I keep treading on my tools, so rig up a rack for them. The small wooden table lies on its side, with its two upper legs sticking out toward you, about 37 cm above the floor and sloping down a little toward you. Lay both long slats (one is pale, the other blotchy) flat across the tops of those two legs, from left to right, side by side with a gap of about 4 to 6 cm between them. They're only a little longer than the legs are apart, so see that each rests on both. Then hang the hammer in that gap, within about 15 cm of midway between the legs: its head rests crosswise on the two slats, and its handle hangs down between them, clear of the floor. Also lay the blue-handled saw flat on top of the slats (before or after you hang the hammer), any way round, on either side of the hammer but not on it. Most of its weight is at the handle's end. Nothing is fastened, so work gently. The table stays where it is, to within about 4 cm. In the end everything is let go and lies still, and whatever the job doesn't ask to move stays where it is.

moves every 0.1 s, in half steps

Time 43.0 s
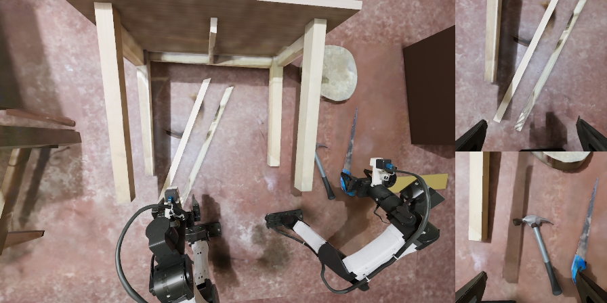C597 R637664220497588547600500508092 L476660206496587549600500509092

L498520518496508502468
L496538534492514501468
L495574562486522502485
L495598580482528502500
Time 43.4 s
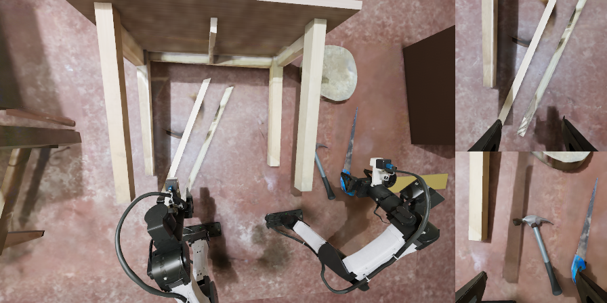C597 R637664220497588547600500508092 L475668213498589545600501503060

L499610584480532502500
L499612582480532500500
L501612579484532500500
L502614577486532500500
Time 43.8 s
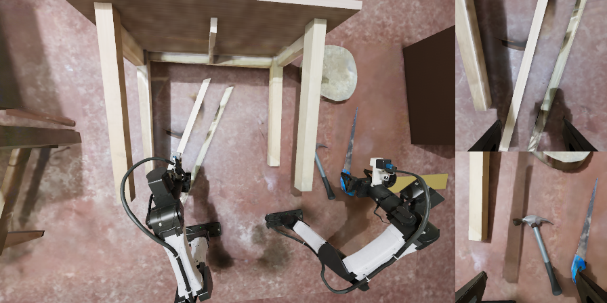C597 R637664220497588547600500508092 L473687227503593536599501489060

L504616573486532500500
L504618571486532500500
L506620569486532500500
L506620569488530501500
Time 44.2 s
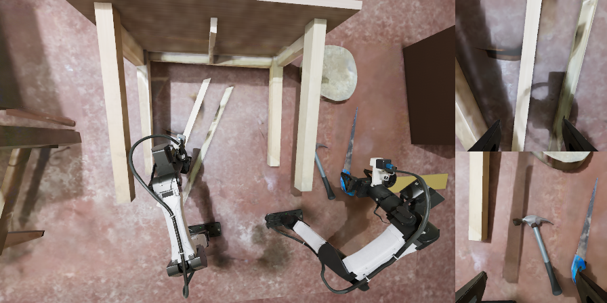C597 R637664220497588547600500508092 L472708238507596525597500475060

L507606565494526499500
L505588563500522500500
L505558549504516500500
L506540539506510499500
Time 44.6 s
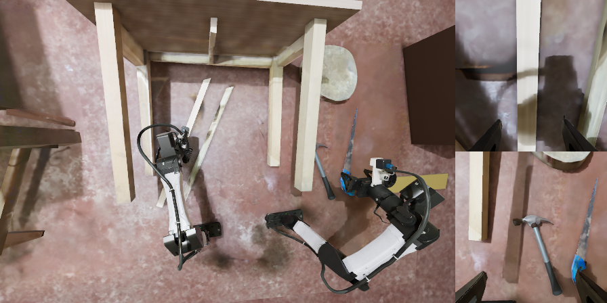C597 R637664220497588547600500508092 L472725245509598521594499467060

L507516529506506499500
L508506519504506498500
L508500515504504498500
L508500515504504498500
L508498515
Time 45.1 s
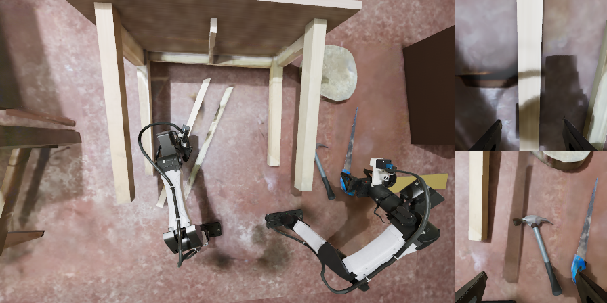C597 R637664220497588547600500508092 L472727246508597521594499466060

L508500515
L507498513
L503496510
L501494508
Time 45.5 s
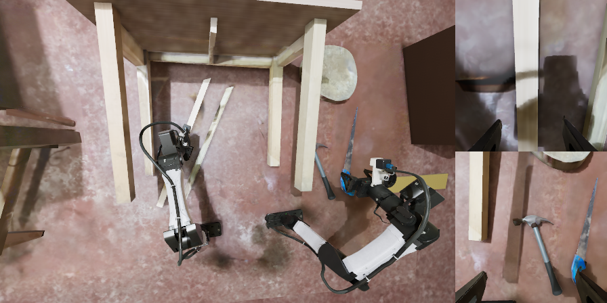C597 R637664220497588547600500508092 L473727248510597522594499465060

L499496506
hold
hold
hold
L500518504
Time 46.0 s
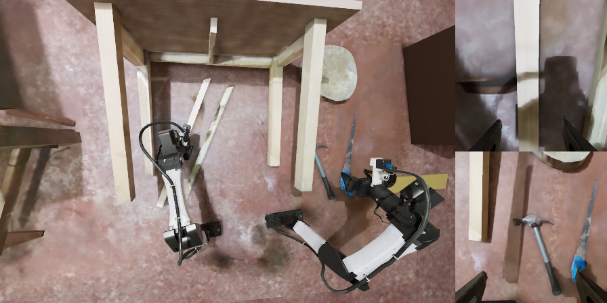C597 R637664220497588547600500508092 L473727248510597523593499465060

L499536510
L501546506
L504550498496500502500
L505540494
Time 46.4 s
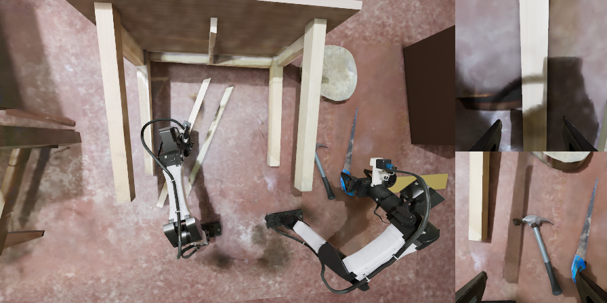C597 R637664220497588547600500508092 L473731253509596526593501464060

L506538487494500501500
L502534478492498499500
L501530474490498499500
L501524474490498499500
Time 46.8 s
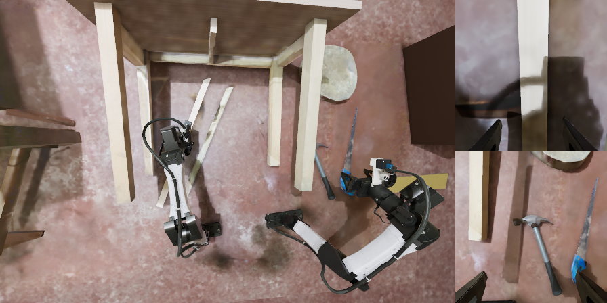C597 R637664220497588547600500508092 L474733254509596527593502463060

L501522476490498499500
L501522476492498499500
L500520478492498499500
L500516480492498499500
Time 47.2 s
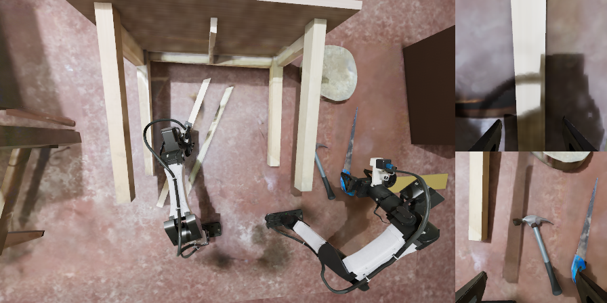C597 R637664220497588547600500508092 L474735252509596525593500463060

L497508490
L497506492
L497504492
L499504494
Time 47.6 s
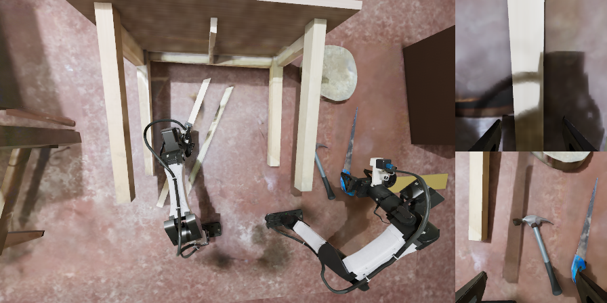C597 R637664220497588547600500508092 L474736251510597524593500463060

L498502498
hold
hold
hold
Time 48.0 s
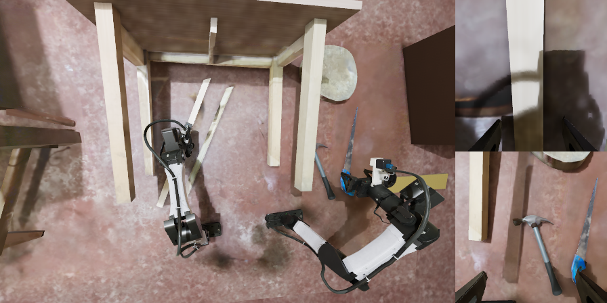C597 R637664220497588547600500508092 L474736251509597523593500463060

hold
hold
L500498502502500502460
L500498502502500500460
L500498500500500500461
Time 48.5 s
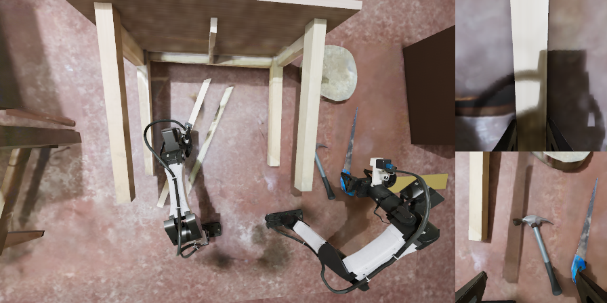C597 R637664220497588547600500508092 L474736251509597523593500464030

L500498500500500500470
L500498500502500500470
L500498500502500500470
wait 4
L500486500
L500474500
L502442496502506502490
L505410494504510504490
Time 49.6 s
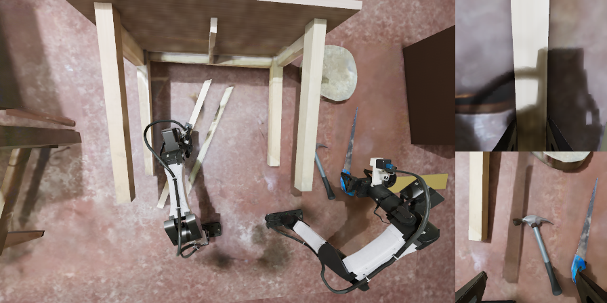C597 R637664220497588547600500508092 L475735248510597520593497463030

L509366491511518511490
L513332495522526517490
L520304504532532522490
L525294507538534522490
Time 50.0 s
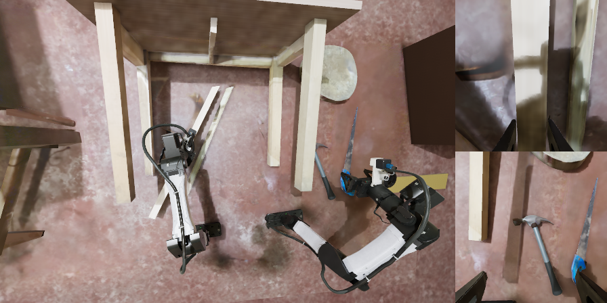C597 R637664220497588547600500508092 L477717242507598518589502454030

L528300501538534522490
L529310491536534522490
L530316483536534522490
L532316479538534522490
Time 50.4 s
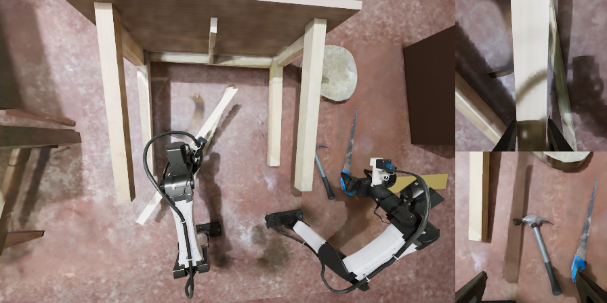C597 R637664220497588547600500508092 L482695239503596527581513443030

L535314472540534523490
L536316466542534523490
L539318458544534525490
L539322454544534525490
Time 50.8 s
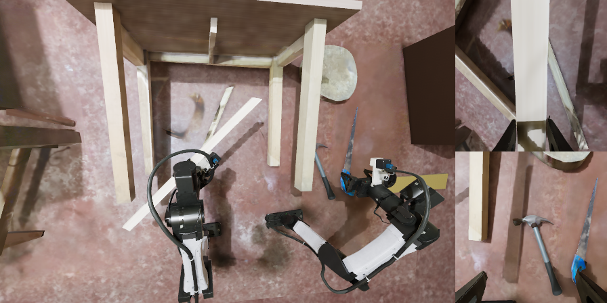C597 R637664220497588547600500508092 L488672233500591541569529434030

L542324450545538525490
L542326448545540525490
L553342460545550527490
L562354471545560529490
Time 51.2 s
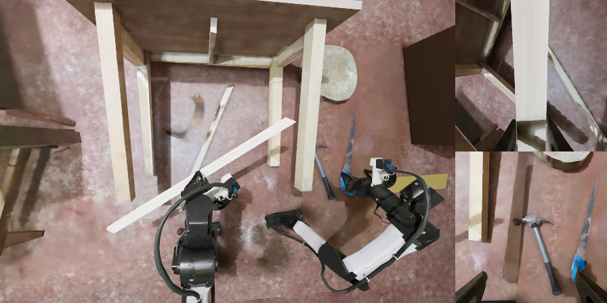C597 R637664220497588547600500508092 L498646225503581559547551428030

L568396500537568526490
L572430526531572526490
L566476556520568518490
L563498569515564514490
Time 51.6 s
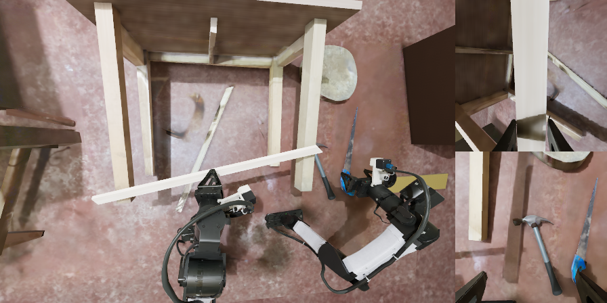C597 R637664220497588547600500508092 L507639230514574566517564425030

L544500555511548507490
L530492542512534503490
L518474518514522500490
L513474509512514497490
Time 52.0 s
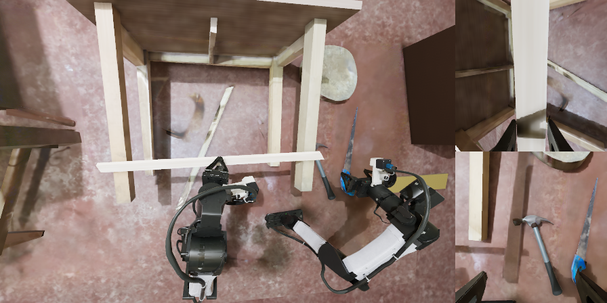C597 R637664220497588547600500508092 L511642236521575563504564423030

L510474503510510497490
L508474501510508497490
L506474501510506497490
L506474501510506497490
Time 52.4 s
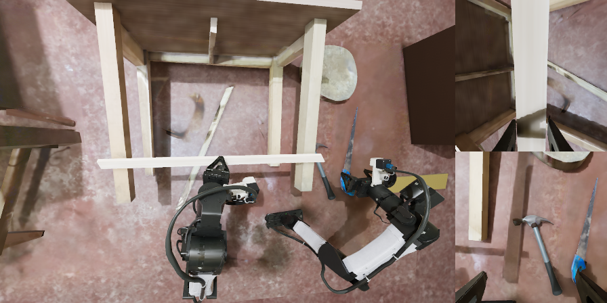C597 R637664220497588547600500508092 L512641237523574563502565424030

L504476500508504497490
L500482498506502499490
L498492500
hold
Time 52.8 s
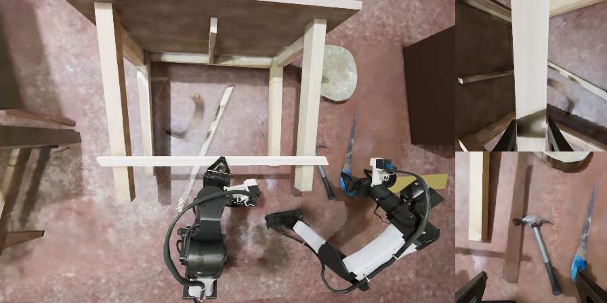C597 R637664220497588547600500508092 L512639237525571565501567426030

hold
L496508500502496500490
L494516499
L493524491498494502490
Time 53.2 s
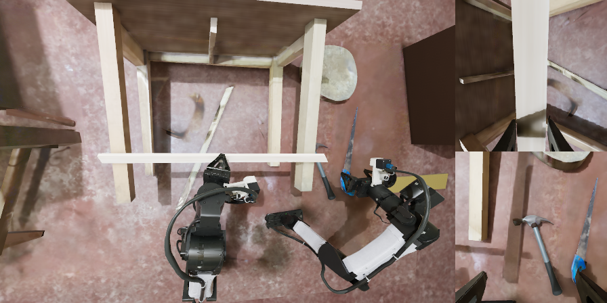C597 R637664220497588547600500508092 L512640239526570567501569427030

L494518483498494502490
L496514483498494500490
L498516486496494500490
L500514486496494500490
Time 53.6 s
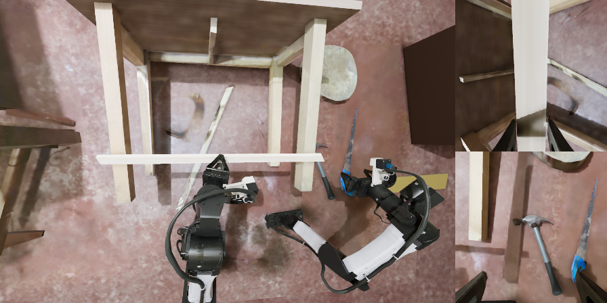C597 R637664220497588547600500508092 L512641238524569568500570429030

L499512488496494498490
L499512488494494497490
L501512488494494499490
L501512488494494499490
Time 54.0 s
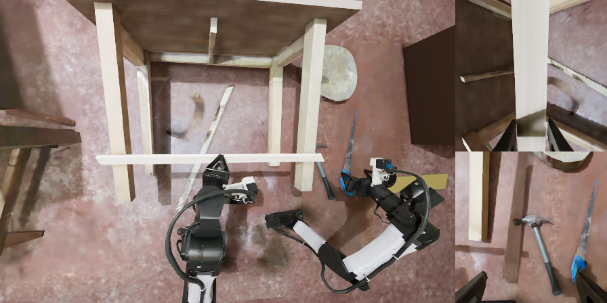C597 R637664220497588547600500508092 L512641238524569568500570429030

L499512488494494499490
L497510490494494499490
L499510494494496499490
L500510496
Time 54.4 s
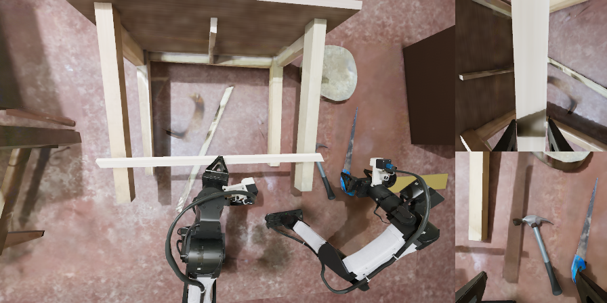C597 R637664220497588547600500508092 L511642237523569568502570429030

L500508498
L500508500
L500508500
L500508500
L502508502
L502506502
L502506502
L502504504
L502504502
L502504502
L502504504
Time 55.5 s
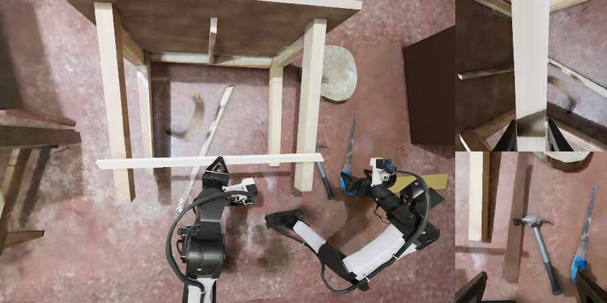C597 R637664220497588547600500508092 L511642237523570568502570428030

L502504502498500498528
L500504502498500498528
L500504504500500500523
L501492506506504503500
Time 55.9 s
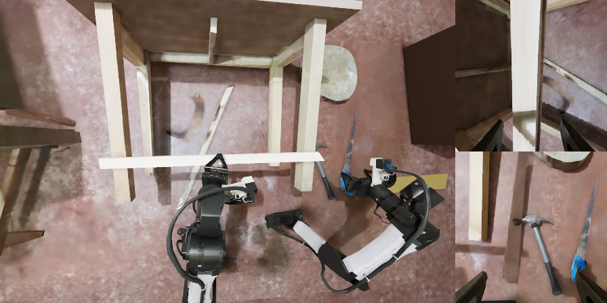C597 R637664220497588547600500508092 L511644236522572565505566425057

L500488504508504503500
L500488502508504503500
L500490500506504503500
L500492496504504504500
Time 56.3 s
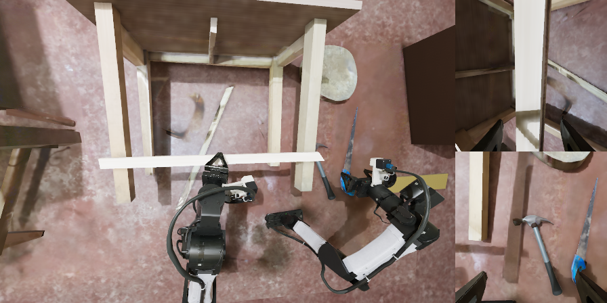C597 R637664220497588547600500508092 L511644237522571566505567426057

L500492496
L500490498
L500492496
L500492496
